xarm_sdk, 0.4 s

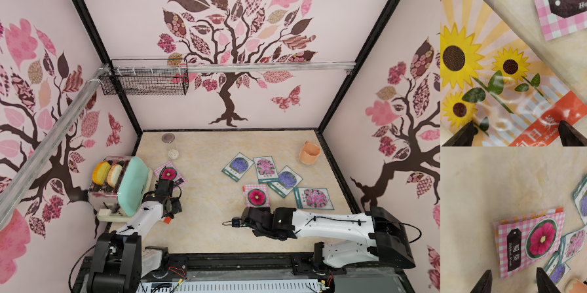R 162 -76 83, 52 10 -85, 85 2 52, 45. L 224 318 19, 30 17 -94, 37 -93 -4, 83. Camera -129 73 881, 65 -1 -76, -2 -100 -1
right.set_servo_cartesian([162.4, -76.5, 83.3, 148.4, -4.4, 94.0])
right.set_gripper_position(409)
left.set_servo_cartesian([224.4, 318.0, 19.1, -177.3, -20.0, 21.0])
left.set_gripper_position(753)

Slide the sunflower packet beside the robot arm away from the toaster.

right.set_servo_cartesian([162.4, -76.6, 83.3, 148.4, -4.4, 94.0])
left.set_servo_cartesian([180.9, 265.9, 8.9, -179.4, -15.0, 12.2])
left.set_gripper_position(758)
